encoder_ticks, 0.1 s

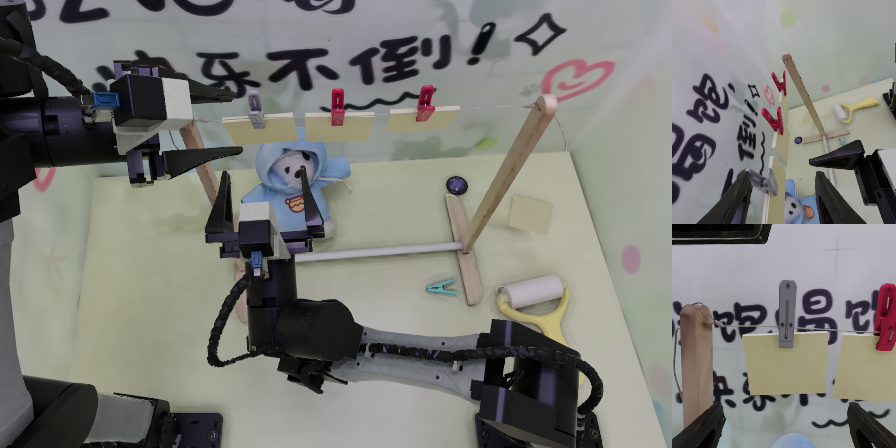R joints 75 114 81 81 63 -44, 265 102 390, 94 7 34, 7 -100 1, 86. L joints -8 89 131 -78 62 60, 260 124 504, 26 -93 -28, -88 -11 -45, 48. Camera -11 21 872, 41 0 -91, 0 -100 0
2899,3345,2967,2966,2762,1543,86,1958,3066,3543,1164,2748,2734,48

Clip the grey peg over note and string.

2923,3304,2881,2969,2785,1588,85,1991,2982,3484,1078,2794,2798,48
